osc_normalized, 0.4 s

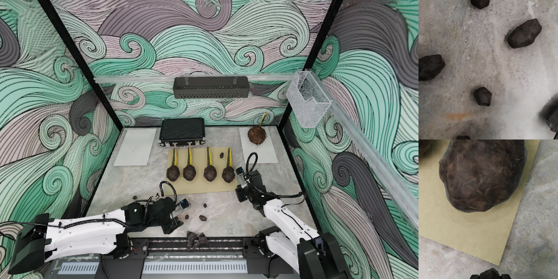R 252 -213 67, 59 26 -77, 42 -91 1, 14. L 110 78 69, 26 -45 -85, -87 -49 0, 59. Camera -128 -67 880, 65 0 -76, -1 -100 -1

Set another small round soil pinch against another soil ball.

[0.035, 0.011, -0.050, 0.001, 0.000, 0.002, 0.78, -0.002, -0.005, 0.002, -0.008, 0.000, -0.008, -0.26]
